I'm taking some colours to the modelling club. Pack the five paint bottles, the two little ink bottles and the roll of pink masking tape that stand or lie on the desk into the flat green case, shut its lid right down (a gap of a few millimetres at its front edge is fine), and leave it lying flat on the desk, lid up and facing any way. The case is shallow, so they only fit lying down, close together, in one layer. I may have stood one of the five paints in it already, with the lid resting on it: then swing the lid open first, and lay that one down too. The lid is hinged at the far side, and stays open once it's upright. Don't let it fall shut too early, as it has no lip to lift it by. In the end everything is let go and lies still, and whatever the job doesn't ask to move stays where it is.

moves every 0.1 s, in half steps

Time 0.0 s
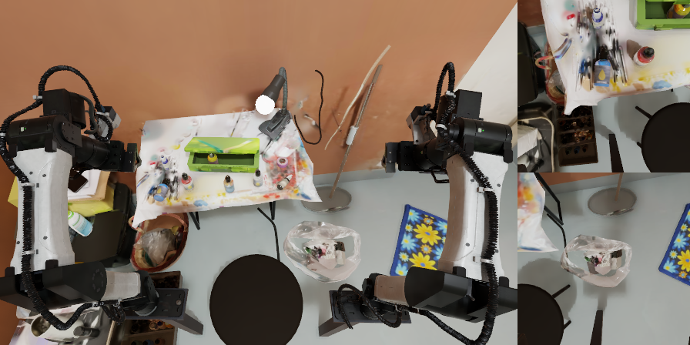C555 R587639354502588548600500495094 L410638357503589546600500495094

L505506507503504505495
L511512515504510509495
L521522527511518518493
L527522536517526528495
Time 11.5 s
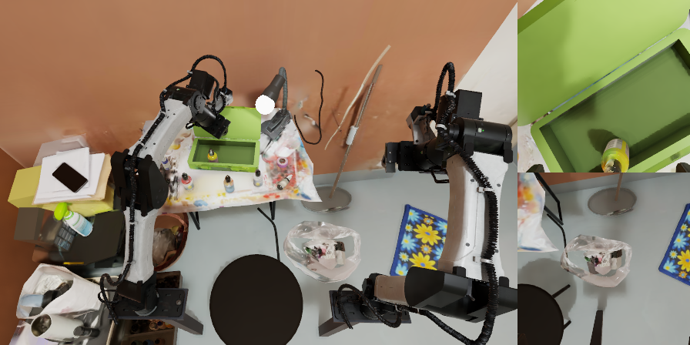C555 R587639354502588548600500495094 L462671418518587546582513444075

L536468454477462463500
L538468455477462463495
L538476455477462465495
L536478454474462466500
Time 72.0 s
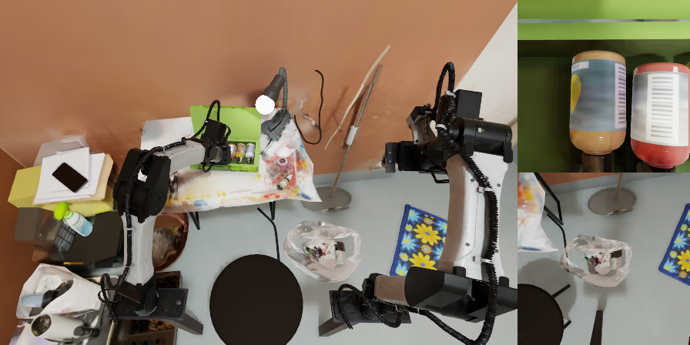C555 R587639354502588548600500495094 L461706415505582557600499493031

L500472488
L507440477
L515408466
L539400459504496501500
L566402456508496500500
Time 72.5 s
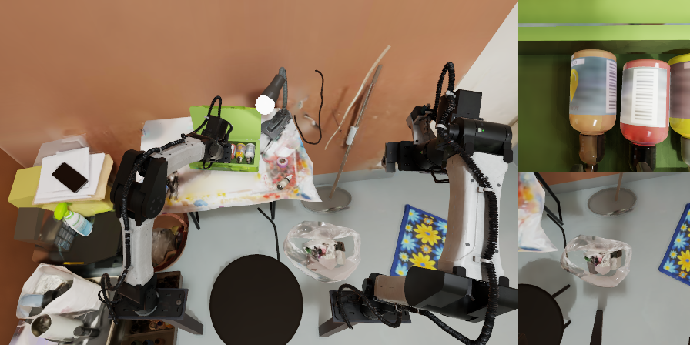C555 R587639354502588548600500495094 L462701413504583555600500493031

L579424451508494500500
L580454449506492501514
L571470453506490501515
L569472461508488502508
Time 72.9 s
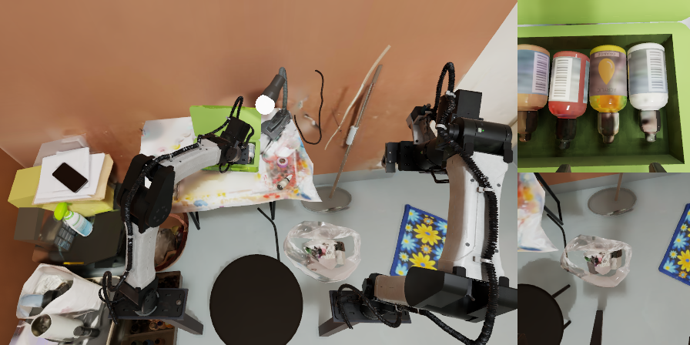C555 R587639354502588548600500495094 L479694406505580560600501491045

L542476476506488501500
L545488479506488501512
L550506475504488503512
L563520472503490505507
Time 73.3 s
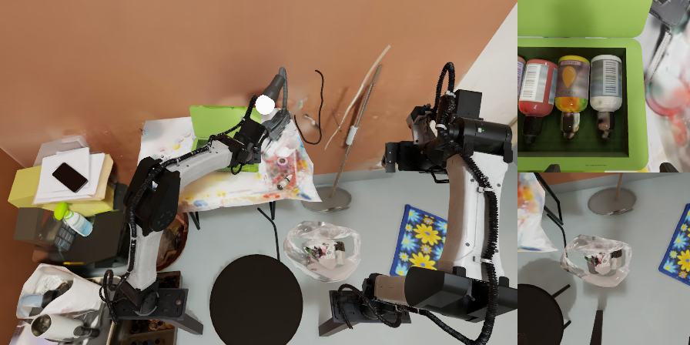C555 R587639354502588548600500495094 L489689404505576565600499494057

L550526473499492504500
L553530472499492504513
L551528478501490504513
L563526480503490505507
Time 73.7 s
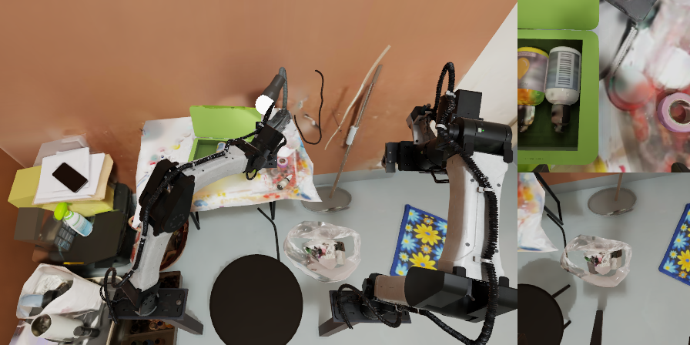C555 R587639354502588548600500495094 L499691402505575566600498495070

L545524479501492504500
L544528474501494504505
L535528479501492506505
L538526485503492505500
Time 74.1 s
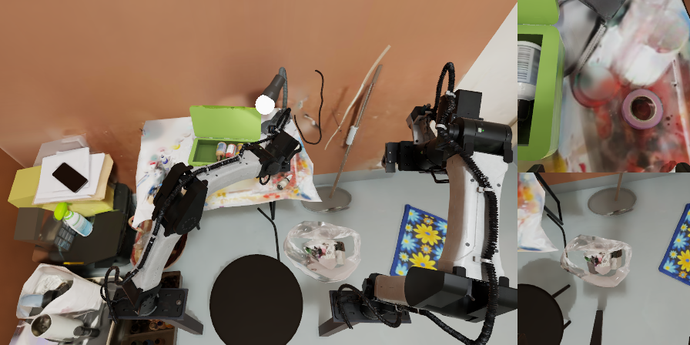C555 R587639354502588548600500495094 L511692400505572569600497495074

L534528484501492506500
L527528479501494506500
L520526484499494506500
L511524486498494508500
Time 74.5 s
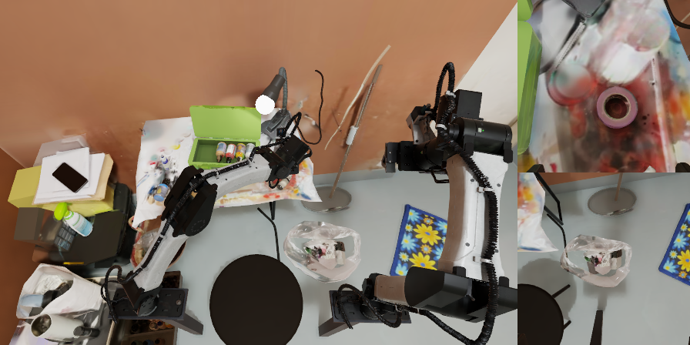C555 R587639354502588548600500495094 L517694399505571570600497496074

L509524487498494508500
L507524487498496508500
L507526483498496508500
L507528483498496508500
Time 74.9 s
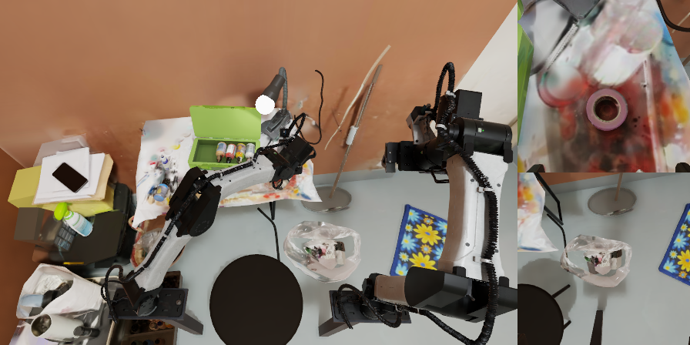C555 R587639354502588548600500495094 L519694399505570571600496496074

L505526485498496508500
L501524486496496507500
L497522487496496507500
L492520488496496507500
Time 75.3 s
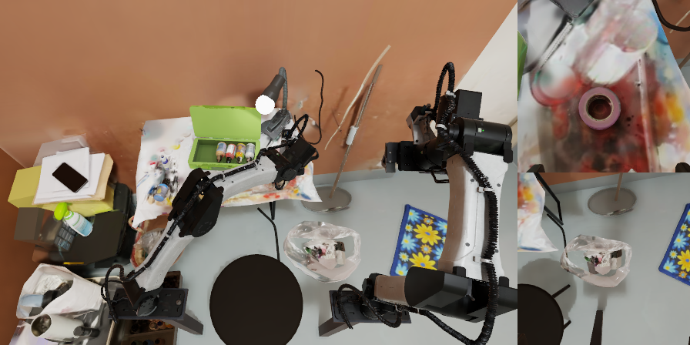C555 R587639354502588548600500495094 L521694399505570571600496496074

L492522488496496507500
L490522488496496507500
L492522488496496507500
L492520488498498508500
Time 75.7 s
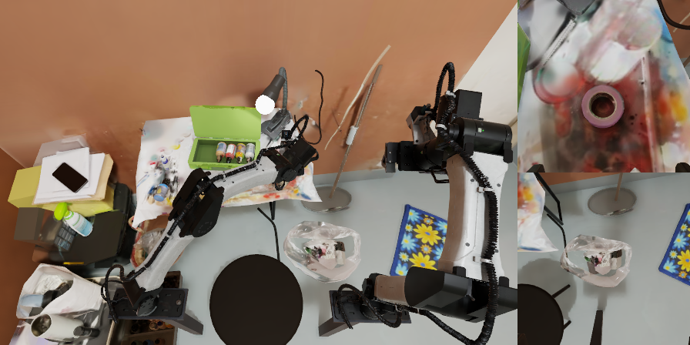C555 R587639354502588548600500495094 L520695398503570571600497498074

L496516491499498506500
L497510493
L495508497
L494508499
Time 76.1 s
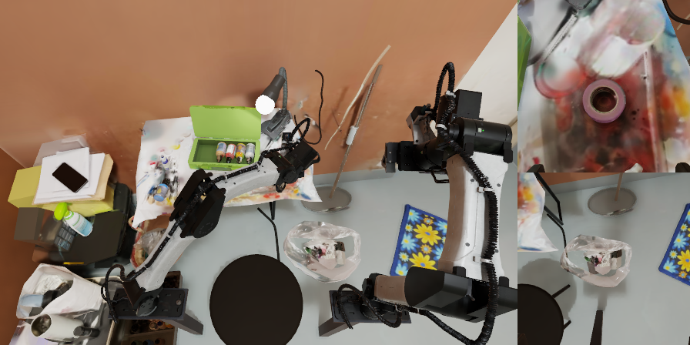C555 R587639354502588548600500495094 L520696397502570571600499498074

L496508499
L496508499
L496506499
L496508499
L498506500
hold
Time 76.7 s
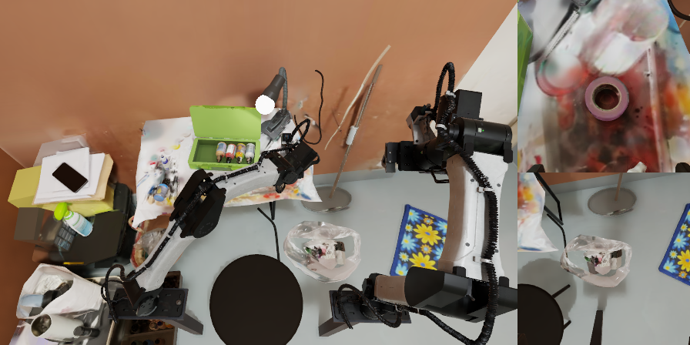C555 R587639354502588548600500495094 L520697397501571571600500498074

hold
hold
L500508518
L501516535
L503524556
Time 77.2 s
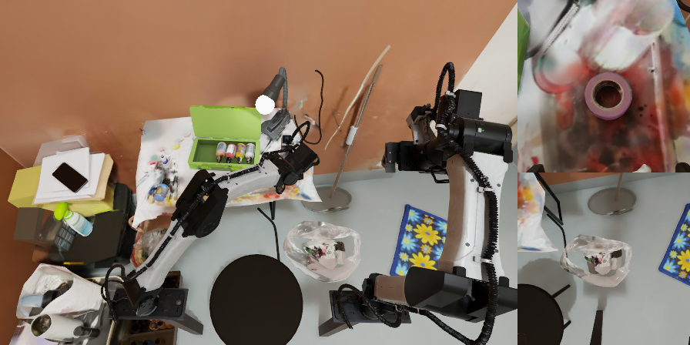C555 R587639354502588548600500495094 L520701398500572570600501499074

L505520576
L506512581503504495500
L510512573503506495500
L515518546501508494500
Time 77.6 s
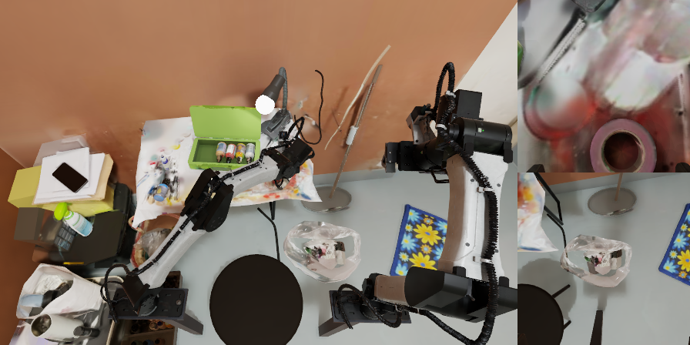C555 R587639354502588548600500495094 L518708410497571571600502502074

L519526526499510496500
L522522515499510494500
L526514513502510492500
L526502511504510491500
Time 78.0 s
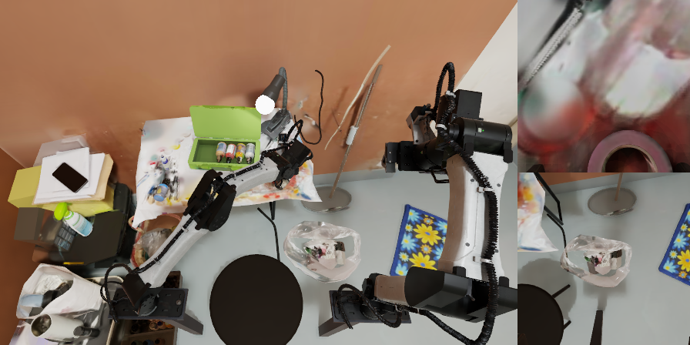C555 R587639354502588548600500495094 L518713411497571570600503502074

L523502509502510492500
L519502506499510494500
L518502504499508496500
L516502503499508496493
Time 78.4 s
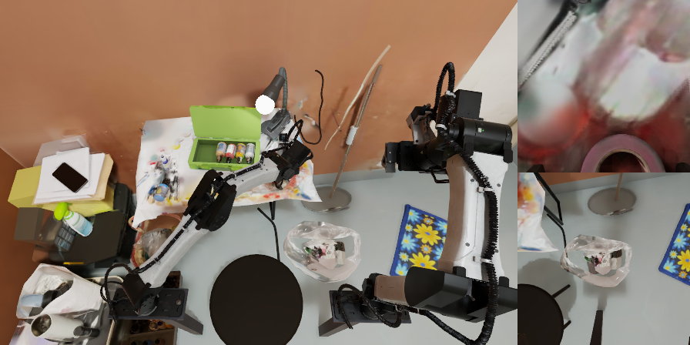C555 R587639354502588548600500495094 L518713412498571571600501501074

L516500503499508496493
L514500503499508496486
L510500502498506498486
L506502501498504498486
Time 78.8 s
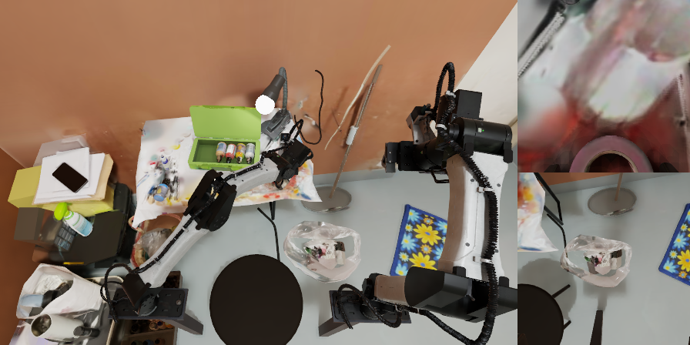C555 R587639354502588548600500495094 L520713412501571571600500498054

L504502503500500498486
L502500500500500498486
L502500500500500498486
L500502500500500498486
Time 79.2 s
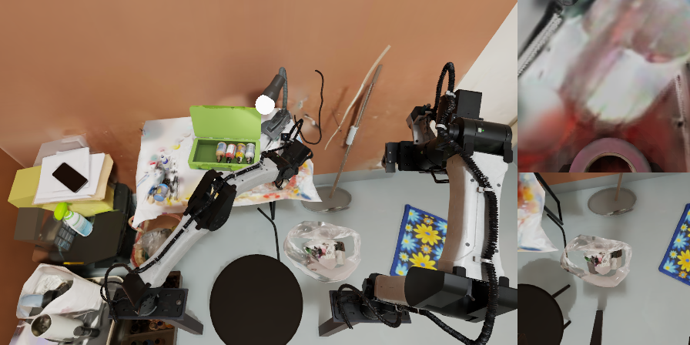C555 R587639354502588548600500495094 L520713412502571571600500497042

L500502500500498498486
L500502500500498500493
L500502500500498500493
L498482498500498500493
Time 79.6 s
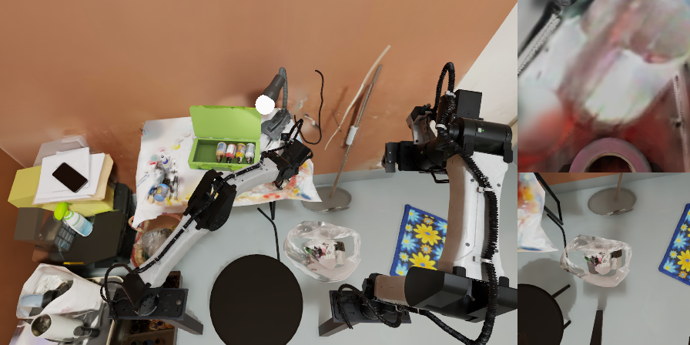C555 R587639354502588548600500495094 L520713412502571571600499497042

L496460497
L481428482
L466394467
L433374448500496500490
L445376458
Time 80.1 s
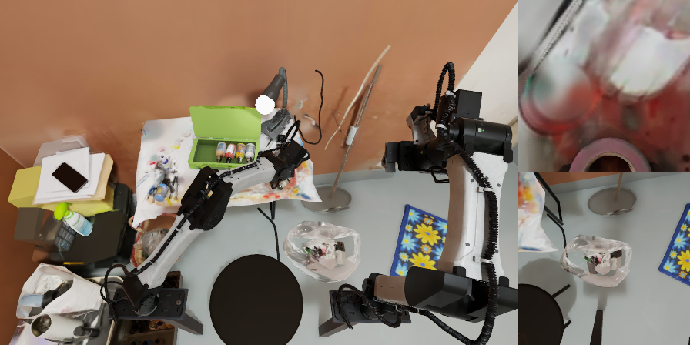C555 R587639354502588548600500495094 L516712407500574568600503497042

L436358463507494493490
L433368478512492490490
L411386476509490494490
L411388488512490490490
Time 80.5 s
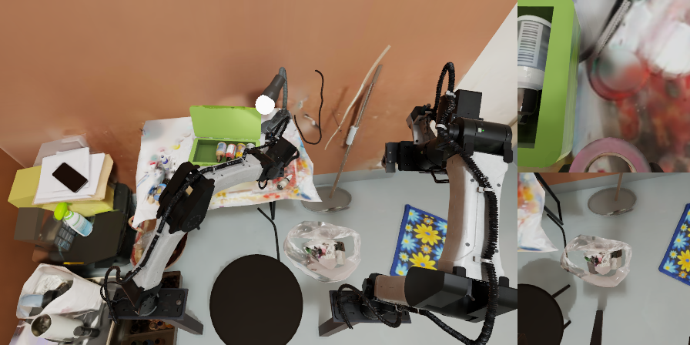C555 R587639354502588548600500495094 L503701400497575566600505499042

L443400499515492489490
L442406505515494489490
L437412508514494491490
L418416504512494492490
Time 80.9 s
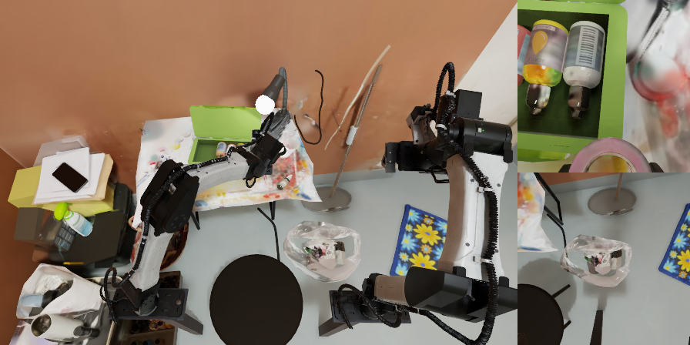C555 R587639354502588548600500495094 L493697400496575566600503503042

L435416509514494493490
L437416518516496493490
L436424522516498493490
L422432521513496495490
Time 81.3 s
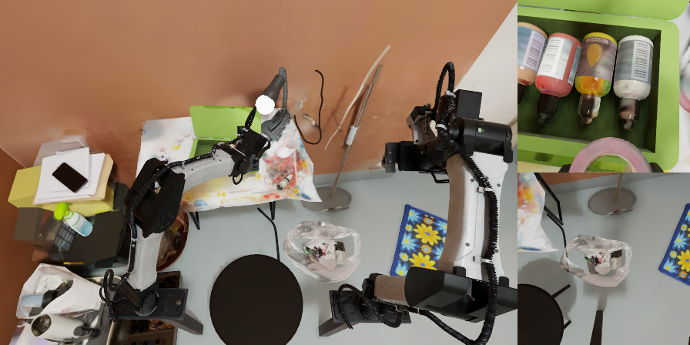C555 R587639354502588548600500495094 L482695402494575566600502507042

L439432518513498497490
L440432527515496495490
L441436531515498495490
L430442533515498497490
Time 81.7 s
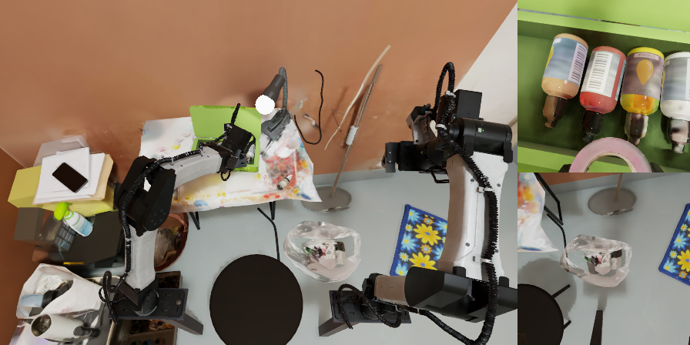C555 R587639354502588548600500495094 L471696406492575565599502510042

L443440527515498497490
L442440533515498497490
L445442538515498495490
L438448545515498495490
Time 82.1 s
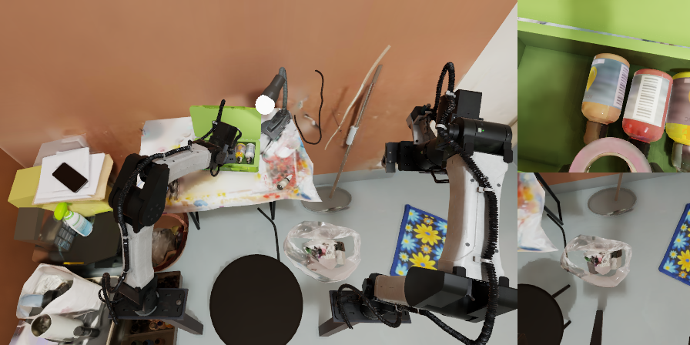C555 R587639354502588548600500495094 L461697411490575565599501514042

L450450535515498497490
L451462539515498499490
L454476544512500500490
L449486551510500500490
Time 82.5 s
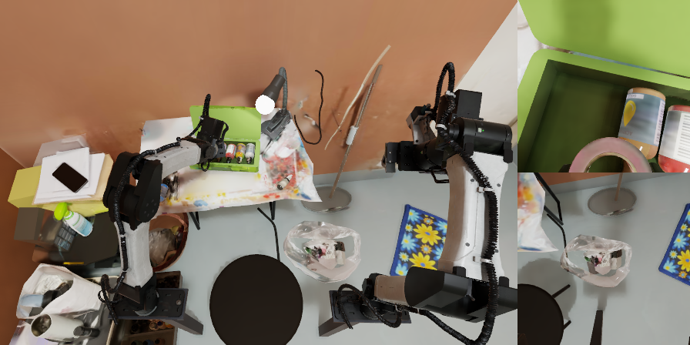C555 R587639354502588548600500495094 L452696417489573567599499517042

L457490542508500502490
L464494546508498502490
L482486547512500500490
L490482551515502499490
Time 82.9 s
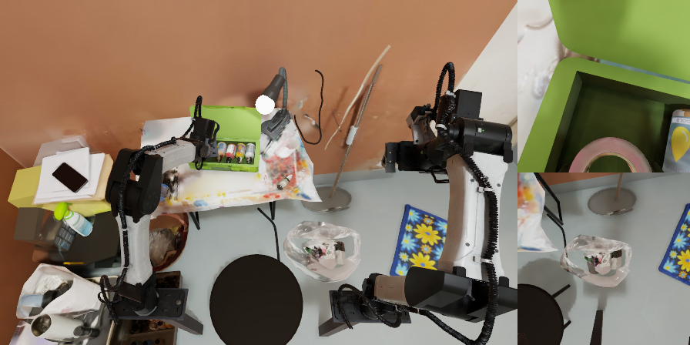C555 R587639354502588548600500495094 L445702421487575565598501519042

L491480543515502499490
L490480537514502501490
L495476534514500501490
L502474531514502501490
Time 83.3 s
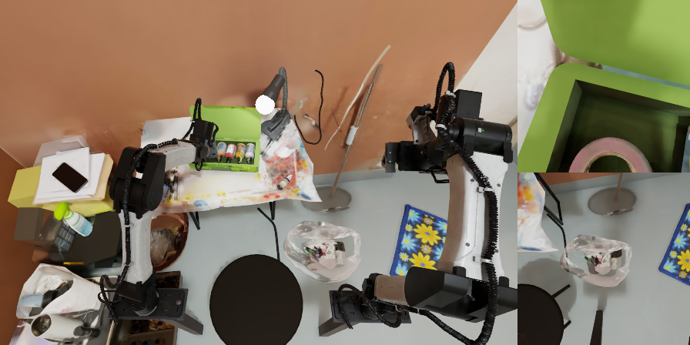C555 R587639354502588548600500495094 L444707423487574566598501519042

L502474529512502500490
L503470527513502498490
L501470527513500498490
L501470527513500498490
